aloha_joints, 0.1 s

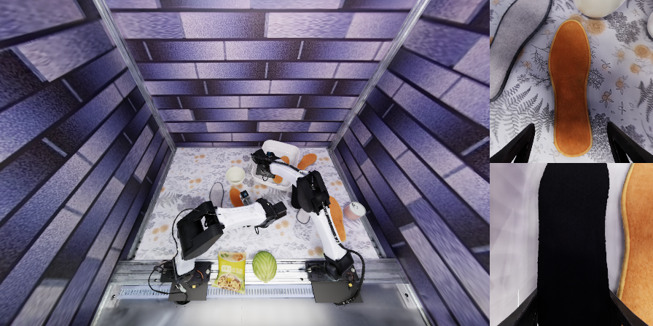R joints 31 140 115 -43 21 42, 506 -78 19, 47 -15 -87, -27 -96 2, 67. L joints -64 112 77 -59 -33 -96, 235 41 61, 49 29 -82, 50 -86 -1, 83. Camera -56 59 798, 64 0 -77, -1 -100 0
[-1.114, 1.953, 1.338, -1.034, -0.579, -1.671, 0.88, 0.534, 2.451, 1.999, -0.758, 0.363, 0.727, 0.71]

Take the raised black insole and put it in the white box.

[-1.111, 1.999, 1.295, -0.944, -0.577, -1.665, 0.87, 0.529, 2.416, 2.008, -0.793, 0.355, 0.724, 0.82]
